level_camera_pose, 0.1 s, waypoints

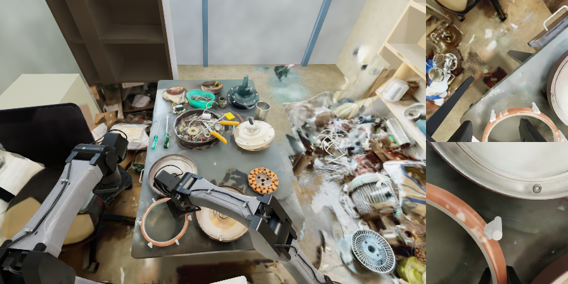R -99 766 330, -12 97 22, 85 -2 53, 13. L -310 639 328, -20 97 14, 60 1 80, 44. Camera 825, 1 76 65, 100 -2 0
R475691332488597522585498553013 L422660332480597514560501580044

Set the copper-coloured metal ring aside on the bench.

R475695333488597521585499553000 L422660332480597514560501580045
